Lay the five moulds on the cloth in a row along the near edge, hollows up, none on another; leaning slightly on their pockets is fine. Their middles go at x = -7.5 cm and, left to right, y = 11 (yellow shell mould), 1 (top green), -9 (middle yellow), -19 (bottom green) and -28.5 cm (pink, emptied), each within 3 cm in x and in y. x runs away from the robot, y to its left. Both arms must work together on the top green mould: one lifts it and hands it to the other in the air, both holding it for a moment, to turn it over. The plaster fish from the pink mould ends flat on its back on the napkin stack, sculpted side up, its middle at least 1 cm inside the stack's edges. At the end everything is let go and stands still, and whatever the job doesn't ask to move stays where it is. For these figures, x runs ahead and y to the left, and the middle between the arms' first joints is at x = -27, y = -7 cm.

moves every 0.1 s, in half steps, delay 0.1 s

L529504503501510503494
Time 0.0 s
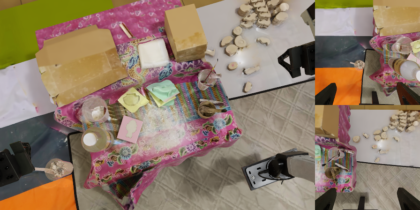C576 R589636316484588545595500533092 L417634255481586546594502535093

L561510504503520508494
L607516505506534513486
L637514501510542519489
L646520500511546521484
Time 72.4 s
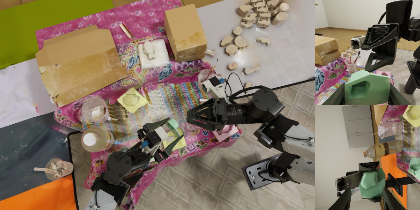C576 R523660280401513496514598488048 L514665274580510560560495420060

R547454529548502482500 L531506497500522545500
R548444536557502481500 L539498500503524548500
R553448542561502476500 L546502498501528552500
R562450550568504468500 L546510503500528556500
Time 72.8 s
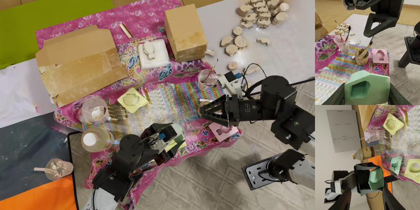C576 R532659283405532501532595497048 L517674271577542548553497416060

R571450560573506462500 L546526509496528561500
R580450570579508456500 L545538511492528565500
R585454574581510450500 L546540514492528565500
R591458576581510445500 L545540517492526565500
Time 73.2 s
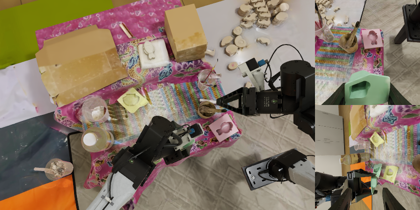C576 R545654290415551515553583516048 L524681269563573528540500408060

R595462575577512440500 L545542517490526565500
R593464575572512440500 L542544518488526564500
R593466570566514440500 L542548518486526563500
R586470561557514447500 L540570524488524553500
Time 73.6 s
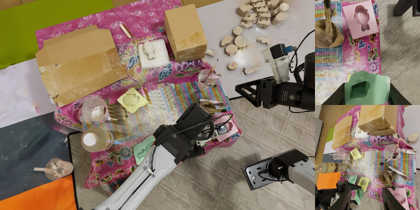C576 R558649300433563539575556536048 L530688268532594508527499404060

R579472552548512452500 L538594530492520544500
R554480533532508467500 L521600529496514528500
R531484520519504479500 L511592526501510515500
R517486511511504489500 L506560517502506505500
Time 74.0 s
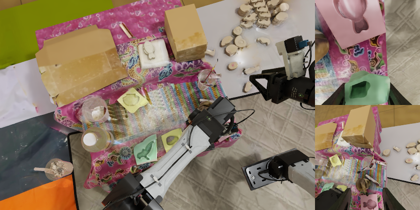C576 R568647307449566555585532542048 L536703271510599500519498402060

R512484507508504495500 L503540510
R509486505506502496500 L497534501
R507486505505502498500 L493536495496504505500
R505488504 L489536489493504506500
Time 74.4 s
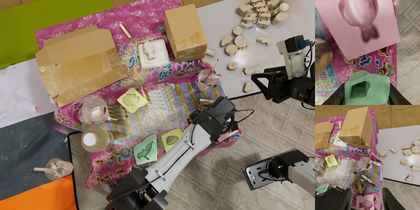C576 R569646307451566557586527542048 L538706274511599503519501402060

R504494501 L489534489493504506500
R502496501 L489532489493504506500
L490530492493504506500
L491530490493504506500
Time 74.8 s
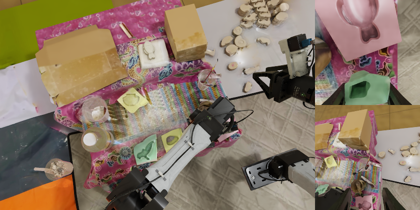C576 R569645308452565558587526542048 L537707274511599503519501402060

L492524493494504504500
L493514495
hold
hold
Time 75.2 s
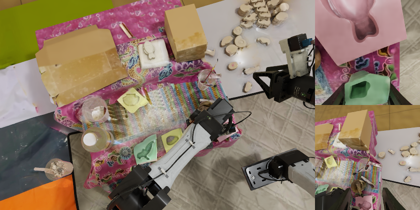C576 R569645308452565559587526542048 L536710273509600501517499401060

hold
hold
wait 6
L501500496498500499518
L501500496498500499518
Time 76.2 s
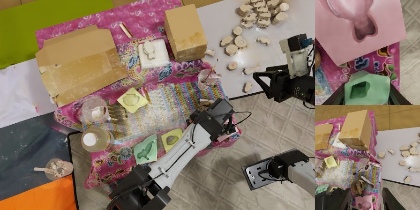C576 R569645308452565559587526542048 L536710273509600501516499401060

L502496501500500500511
L503494503
L502494505
L502494505
L500464506
L498434506
